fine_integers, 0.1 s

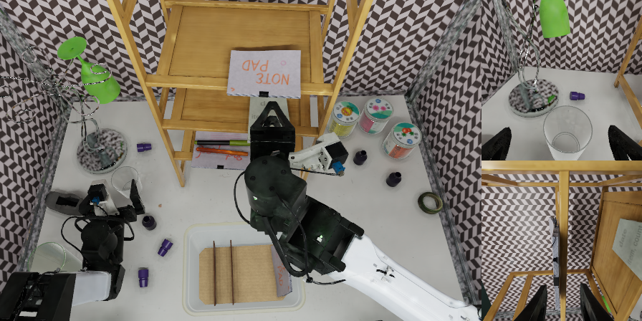R 353 -58 457, 99 -8 -6, -7 -2 -100, 35. L 375 316 125, 98 14 -14, 14 -99 2, 95. Camera 15 -3 941, 47 0 -88, -2 -100 -1
35339,-5808,45690,-12370,13038,-12509,3491,37521,31551,12495,-23058,-1804,-20099,9460

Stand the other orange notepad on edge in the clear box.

35319,-6026,46367,-12024,13043,-12388,3621,37522,31550,12500,-23057,-1803,-20101,9460
